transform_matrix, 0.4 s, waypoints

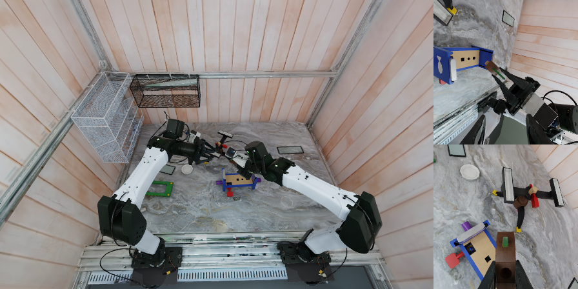R 327 -44 194, 58 42 -70, 79 -52 34, 20. L 323 70 274, 12 -87 -48, 20 -45 87, 44. Camera -117 59 880, 63 -1 -78, -2 -100 0
right matrix: 0.222 0.785 0.578 0.327 0.743 -0.520 0.421 -0.044 0.631 0.336 -0.699 0.194; gripper: 0.020
left matrix: 0.972 0.199 0.124 0.323 0.204 -0.454 -0.868 0.070 -0.116 0.869 -0.482 0.274; gripper: 0.044

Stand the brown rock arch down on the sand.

right matrix: 0.107 0.952 0.287 0.321 0.927 -0.200 0.317 -0.061 0.359 0.232 -0.904 0.166; gripper: 0.007
left matrix: 0.972 0.199 0.124 0.323 0.204 -0.454 -0.867 0.070 -0.116 0.869 -0.482 0.274
